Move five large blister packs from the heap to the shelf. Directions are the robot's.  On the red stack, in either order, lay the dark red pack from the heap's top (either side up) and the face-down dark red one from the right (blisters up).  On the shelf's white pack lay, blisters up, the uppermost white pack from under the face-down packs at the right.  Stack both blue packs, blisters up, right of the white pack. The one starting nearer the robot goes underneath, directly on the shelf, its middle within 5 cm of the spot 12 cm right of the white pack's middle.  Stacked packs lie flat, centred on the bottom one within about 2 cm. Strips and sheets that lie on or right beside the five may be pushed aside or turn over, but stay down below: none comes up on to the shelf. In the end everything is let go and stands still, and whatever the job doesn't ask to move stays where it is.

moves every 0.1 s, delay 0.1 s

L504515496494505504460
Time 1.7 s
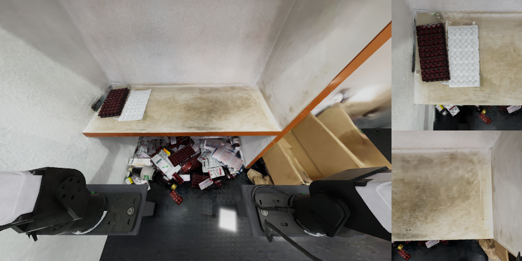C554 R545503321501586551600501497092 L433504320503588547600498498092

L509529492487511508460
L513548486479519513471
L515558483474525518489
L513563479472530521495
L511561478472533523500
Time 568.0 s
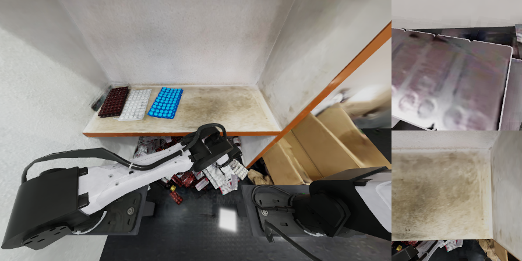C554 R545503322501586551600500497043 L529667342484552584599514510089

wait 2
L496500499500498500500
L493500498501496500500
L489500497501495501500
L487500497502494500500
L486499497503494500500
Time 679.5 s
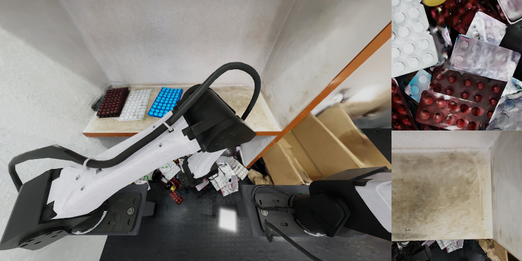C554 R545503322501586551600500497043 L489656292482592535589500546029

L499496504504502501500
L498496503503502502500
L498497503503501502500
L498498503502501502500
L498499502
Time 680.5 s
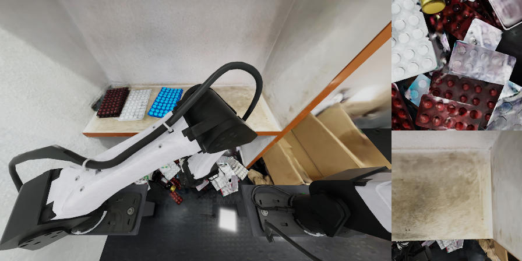C554 R545503322501586551600500497043 L489655293482591538590499545029

L528503489489504494478
L545503482482507490491
L557503478478508487500
L562500474475509485500
L563499470474510484500
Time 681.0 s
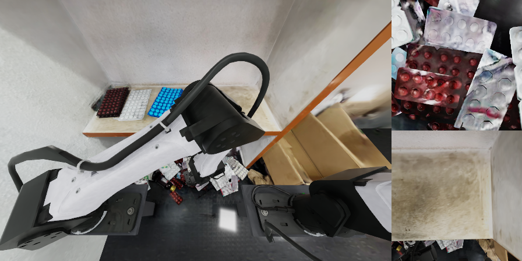C554 R545503322501586551600500497043 L499655289489596525592500539004

L562495467473510484500
L561492466473511484500
L557490469475510484500
L553488471477509484500
L536490478483507489500
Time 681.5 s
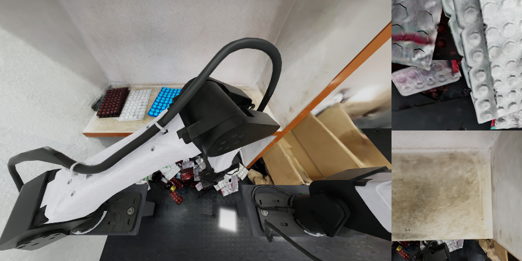C554 R545503322501586551600500497043 L520653280507600498596494529004

L522493484488504492500
L514495490492502495500
L511496494495501496500
L510496495496501497500
L510496496496500497500
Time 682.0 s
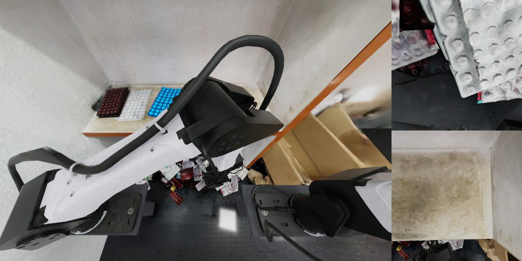C554 R545503322501586551600500497043 L525652276513598488596491525004

L509497498497500497500
L507498499
L503498500
hold
hold
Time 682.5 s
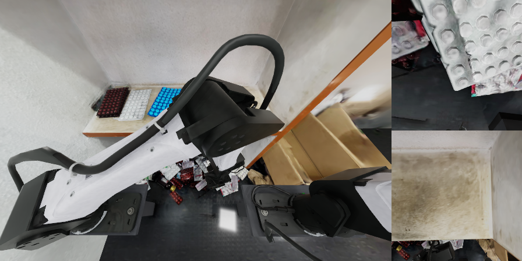C554 R545503322501586551600500497043 L527651275515598485596489525004

hold
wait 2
L502508494498496503500
L505515488496492506500
L506522483494489507500
L497533477492487510500
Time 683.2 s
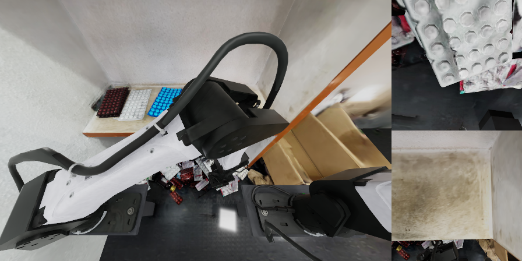C554 R545503322501586551600500497043 L532651275516598485595489528004

L486540475491487512500
L485542477491487511500
L486532483494490508500
L486529486495493507500
L485529488496494507500
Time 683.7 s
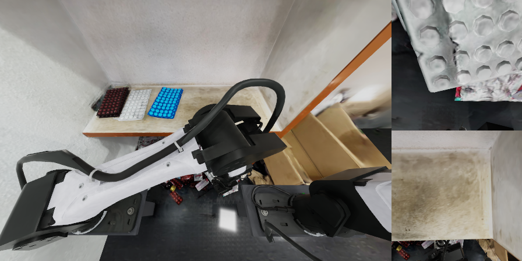C554 R545503322501586551600500497043 L535660270512597479592497539004

L484530488496496507500
L480529488497497507500
L479527489497497506500
L481522490498498505500
L482522491498498505500
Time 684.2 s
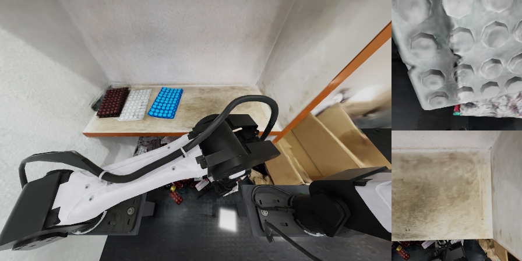C554 R545503322501586551600500497043 L535665269510597478591500542004

L483522492498498505500
L483522492498498505500
L481522491498499505500
L480523491498499505500
L480522491498499505500
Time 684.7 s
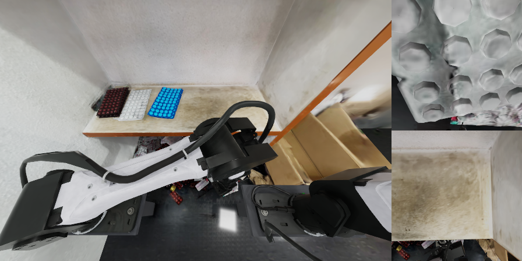C554 R545503322501586551600500497043 L536667269511597478591500543004

L480520491498499505500
L481518491498499505500
L482516492498499505500
L481516491498499505500
L482514492498499505500
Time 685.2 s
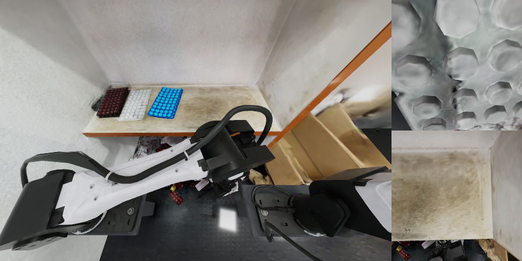C554 R545503322501586551600500497043 L535669269510597477590501543004

L488508494499499503500
L495503498
L495503498
L495503498
L495503498
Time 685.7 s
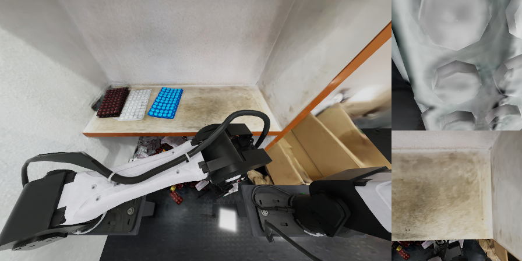C554 R545503322501586551600500497043 L532671268508597476590503544003

L495503498
L495503498
L495503498
L495503498
L495503498
L495503498
L495500500503500501500
L495496501507500501500
L493496504509500503500
L493495508511500504500
L495495514512500503500
L494495518512500503500
L494495521512500502500
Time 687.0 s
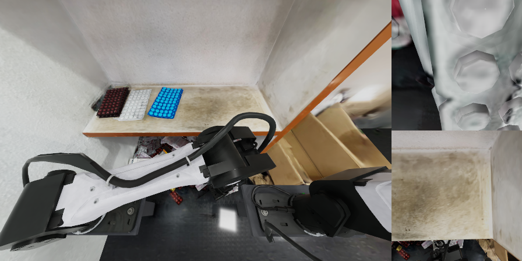C554 R545503322501586551600500497043 L531672267506598483590502543003

L494495524512501501500
L493495525512501501500
L493495525512502501500
L492495527513502501500
L492495528513502501500
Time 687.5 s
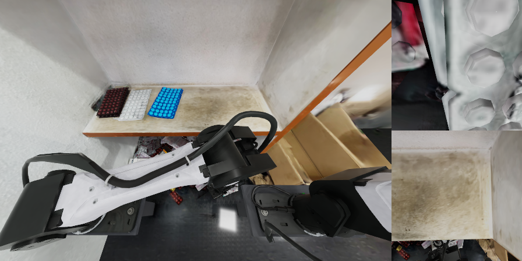C554 R545503322501586551600500497043 L529672270505599490591500542003

L491495530513502501500
L490495531513502501500
L489495531513502502500
L489495531513502502500
L490494530512502502500
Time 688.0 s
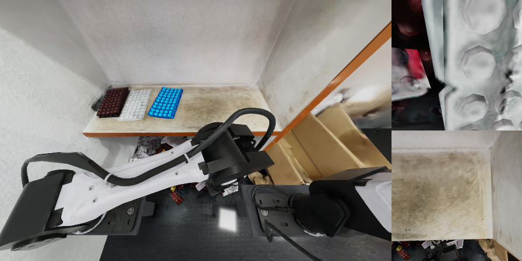C554 R545503322501586551600500497043 L527672275506600498592496539003

L490494528512502502500
L492494526511502502500
L492494525510502502500
L491494526510502502500
L492494525510502501500
